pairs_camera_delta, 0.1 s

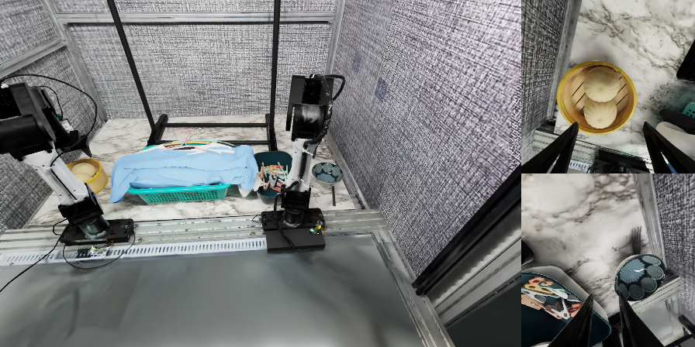R 179 -72 930, 18 73 66, 91 14 -40, 34. L -650 -57 868, -7 60 80, 91 -29 30, 83. Camera 669, 0 -75 -66

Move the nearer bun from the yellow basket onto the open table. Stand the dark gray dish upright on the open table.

R: position x=+9 y=+17 z=-6 rotation rx=-6.1 ry=+2.9 rz=+1.9 grip=+1 | L: position x=-5 y=+15 z=-4 rotation rx=-6.5 ry=+1.5 rz=-1.7 grip=-1
